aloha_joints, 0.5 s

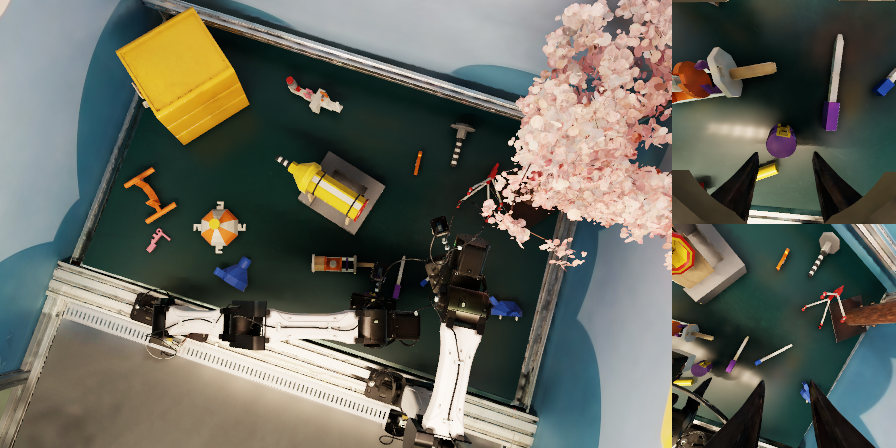R joints 6 82 82 -66 1 -30, 328 -276 217, 42 3 -91, 54 -81 22, 45. L joints -73 142 130 -74 -14 -80, 184 -156 49, 26 2 -97, 12 -99 1, 59. Camera 173 -67 1404, 12 4 -99, 30 -95 0
[-1.269, 2.479, 2.268, -1.293, -0.248, -1.397, 0.65, 0.097, 1.425, 1.437, -1.154, 0.016, -0.529, 0.50]

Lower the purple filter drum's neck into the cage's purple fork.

[-1.256, 2.474, 2.170, -1.201, -0.248, -1.408, 0.66, 0.097, 1.425, 1.437, -1.154, 0.016, -0.529, 0.51]
